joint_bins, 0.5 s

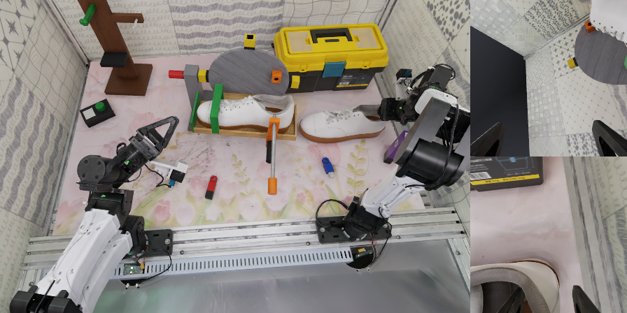R joints -35 90 56 -26 -15 -24, 336 -485 91, 54 -6 -84, -12 -99 0, 50. L joints -11 29 9 43 41 110, 199 154 298, 55 -78 29, 60 12 -79, 88. Camera -192 26 833, 48 -2 -88, -7 -100 -2

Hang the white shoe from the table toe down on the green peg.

129 128 128 129 126 126 0 128 128 128 128 128 128 250
